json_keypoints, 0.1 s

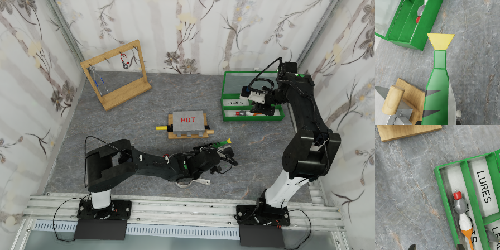R 386 -272 192, 27 38 -88, 96 -21 20, 32. L 241 -109 98, 74 -44 -50, -66 -39 -64, 25. Camera -149 -6 903, 53 0 -85, 3 -100 1
{"right": {"points": [353.9, -318.2, 298.2, 361.6, -266.8, 187.0, 411.2, -277.6, 197.5]}, "left": {"points": [151.4, -55.5, 158.1, 225.7, -117.5, 83.6, 255.6, -99.8, 112.4]}}

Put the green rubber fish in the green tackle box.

{"right": {"points": [332.7, -297.3, 315.3, 335.2, -245.0, 204.2, 385.4, -258.7, 211.3]}, "left": {"points": [153.7, -41.3, 176.1, 237.7, -108.4, 121.8, 249.9, -101.8, 136.2]}}
